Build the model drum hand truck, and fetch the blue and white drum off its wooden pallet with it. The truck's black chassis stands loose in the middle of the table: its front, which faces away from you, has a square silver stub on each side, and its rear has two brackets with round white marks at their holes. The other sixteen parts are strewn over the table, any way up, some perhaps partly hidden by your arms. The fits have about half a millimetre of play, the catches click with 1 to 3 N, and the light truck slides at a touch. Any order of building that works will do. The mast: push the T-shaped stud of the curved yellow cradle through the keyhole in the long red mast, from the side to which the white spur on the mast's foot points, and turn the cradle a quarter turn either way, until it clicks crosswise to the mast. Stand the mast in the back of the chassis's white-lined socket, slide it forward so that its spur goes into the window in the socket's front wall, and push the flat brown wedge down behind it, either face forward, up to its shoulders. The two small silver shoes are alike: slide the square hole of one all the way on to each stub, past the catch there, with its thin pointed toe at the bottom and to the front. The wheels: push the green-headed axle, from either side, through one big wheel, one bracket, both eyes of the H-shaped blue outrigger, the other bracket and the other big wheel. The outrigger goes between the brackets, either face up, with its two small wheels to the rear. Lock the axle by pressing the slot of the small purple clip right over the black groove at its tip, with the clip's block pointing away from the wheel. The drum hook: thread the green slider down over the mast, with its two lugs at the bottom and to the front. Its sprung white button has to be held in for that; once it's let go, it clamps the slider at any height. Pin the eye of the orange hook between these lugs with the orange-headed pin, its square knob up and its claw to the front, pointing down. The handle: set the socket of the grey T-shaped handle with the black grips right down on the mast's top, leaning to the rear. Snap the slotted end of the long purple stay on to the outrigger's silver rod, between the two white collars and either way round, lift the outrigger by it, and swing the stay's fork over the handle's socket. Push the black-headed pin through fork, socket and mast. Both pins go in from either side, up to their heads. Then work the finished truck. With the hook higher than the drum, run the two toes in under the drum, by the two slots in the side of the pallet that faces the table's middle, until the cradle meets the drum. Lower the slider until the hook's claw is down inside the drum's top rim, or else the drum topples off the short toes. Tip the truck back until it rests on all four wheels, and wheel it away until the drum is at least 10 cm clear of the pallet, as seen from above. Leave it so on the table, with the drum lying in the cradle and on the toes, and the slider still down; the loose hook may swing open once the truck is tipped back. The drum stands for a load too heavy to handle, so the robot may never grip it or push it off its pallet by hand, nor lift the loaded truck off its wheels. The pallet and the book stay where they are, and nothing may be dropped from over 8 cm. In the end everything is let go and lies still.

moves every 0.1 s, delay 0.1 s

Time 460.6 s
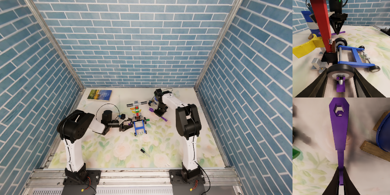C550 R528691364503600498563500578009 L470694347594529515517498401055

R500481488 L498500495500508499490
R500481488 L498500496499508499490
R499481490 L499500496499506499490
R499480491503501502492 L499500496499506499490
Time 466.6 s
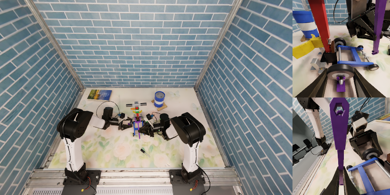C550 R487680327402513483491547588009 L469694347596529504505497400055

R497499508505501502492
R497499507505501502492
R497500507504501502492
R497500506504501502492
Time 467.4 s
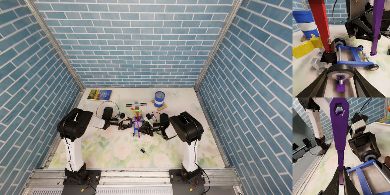C550 R486679329402512484490543590009 L469694347596529504505497400055

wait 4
R501502500
R502502501
R502503501
R503503502
R502503502
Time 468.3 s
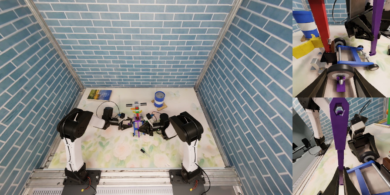C550 R486680329402512484491543590009 L469694347596529504505497400055

R502502502
R501502502
R501501502
R501501502
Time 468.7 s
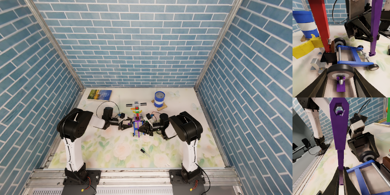C550 R486680329402512484491543590009 L469694347596529504505497400055

R501501502
R502502501
R502502501
R502502501
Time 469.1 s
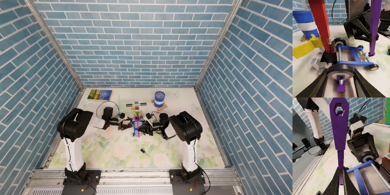C550 R486680330402512484491543590009 L469694347596529504505497400055

R502501501
R502501501
R502501500
R502501500
hold
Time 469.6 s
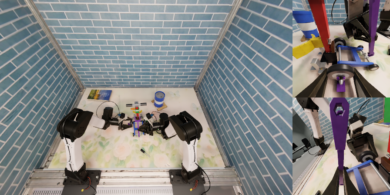C550 R486680330402512484490543590009 L469694347596529504505497400055

hold
hold
hold
hold
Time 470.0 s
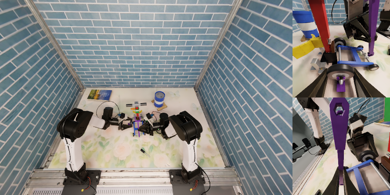C550 R486681330402512483490543590009 L469694347596529504505497400055

R500500501501500501492
hold
R500499502
R500497502
R499497503
R500498503
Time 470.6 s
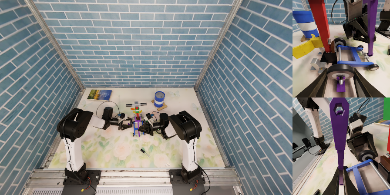C550 R486681331402511483490542590009 L469694347596529504505497400055

R500499502
R501500502
hold
hold
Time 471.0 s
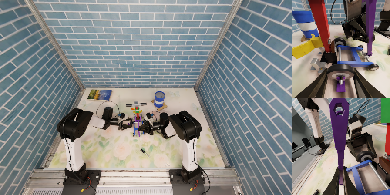C550 R487681331402511484490542590009 L469694347596529504505497400055

R501501500
R499501499
R498502499
R497501499
R496500499
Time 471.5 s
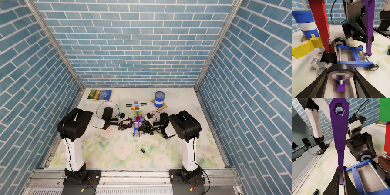C550 R487681331402511484490542590009 L469694347596529504505497400055

R496499500
R497499501
R499499503
R500500503
R500501504
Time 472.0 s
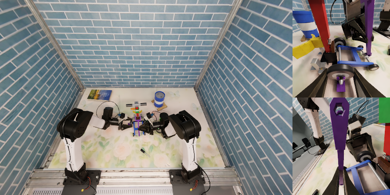C550 R486681332402511484489542590009 L469694347596529504505497400055

R499502503
R499503504
R499503505
R500502505
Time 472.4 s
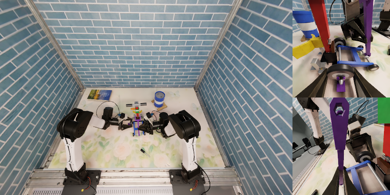C550 R486681332402511483489542590009 L469694347596529504505497400055

R500502506500502499492
R500501506
R500502507
R500502508502503500492
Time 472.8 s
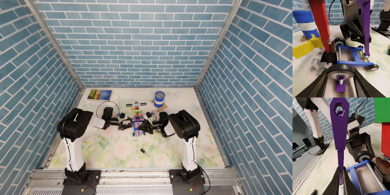C550 R486682333402511482489543590009 L469694347596529504505497400055

R500502509502503500492
R500502509502503500492
R500501507502503500492
R500500506502503500492
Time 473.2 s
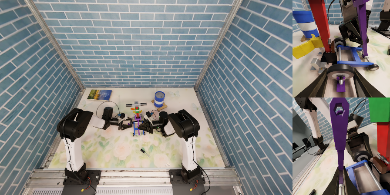C550 R486682334402511483489543590009 L469694347596529504505497400055

R500500505502503500492
R499500503502502500492
R498499500501501500492
R498499498
R498499497500500500492
R499499498
R499500498
R499500498
R499499498
R499500498
R499500498
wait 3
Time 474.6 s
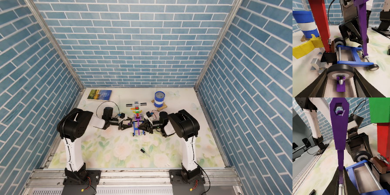C550 R486682334402511484490542590009 L469694347596529504505497400055

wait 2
R499497499
R498495499
R498490499498500499492
R498485500497500499492
R499479502495500499492
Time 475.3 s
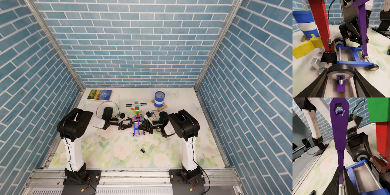C550 R486681334402511484491544589009 L469694347596529504505497400055

R499476503494500500492
R499476506494500500492
R499475508493500500492
R499475510494500499492
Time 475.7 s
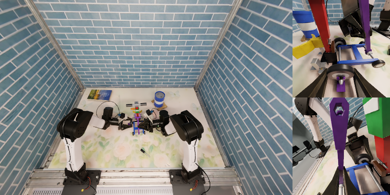C550 R486676335402511484491550586009 L469694347596529504505497400055

R499475510495499500492
R499479508496499500492
R499483506497499500492
R500486505
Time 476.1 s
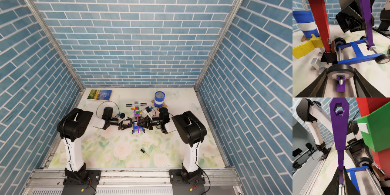C550 R485673336402511483492554583009 L469694348596529504505497400055

R500486504
R500487503
R500487503
R500487503
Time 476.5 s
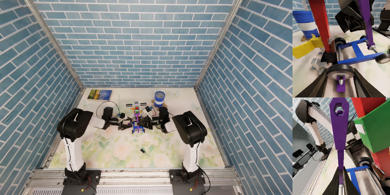C550 R485673337402511483492556583009 L469694348596529504505497400055

R500487503
R500489503
R500493502
R500497500
